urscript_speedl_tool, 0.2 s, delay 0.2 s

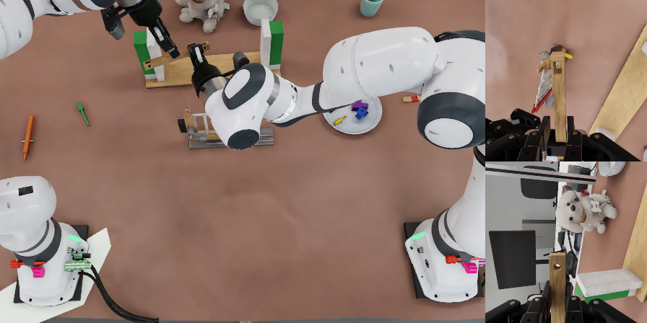R -137 941 738, -34 29 89, 12 96 -27, 18. L -186 922 729, 36 92 -15, -35 28 90, 24. Camera 1232, -1 91 41, 100 1 0

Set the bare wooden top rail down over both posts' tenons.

speedl(in_tool([0.000, 0.000, 0.000, 0.00, 0.00, 0.00]), a=5) # right
rq_move(255) # right
speedl(in_tool([0.002, 0.001, 0.021, 0.00, 0.00, 0.00]), a=5) # left
rq_move(187) # left
